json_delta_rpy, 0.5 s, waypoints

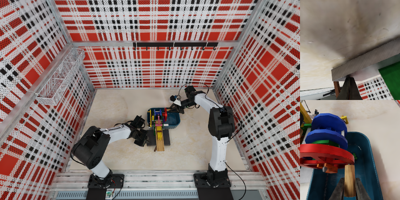R 420 -96 127, -2 82 -57, 100 0 -3, 15. L 225 63 35, -1 -52 -85, 88 -41 25, 0. Camera -125 52 895, 64 0 -77, -1 -100 0

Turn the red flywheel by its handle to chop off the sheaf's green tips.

{"right": {"position": {"x": -40.8, "y": 0.4, "z": 42.6}, "rotation": {"roll": -0.1, "pitch": -1.5, "yaw": 0.4}, "grip": 0.00}, "left": {"position": {"x": -13.2, "y": 15.7, "z": -21.7}, "rotation": {"roll": 5.0, "pitch": 2.9, "yaw": 0.5}}}
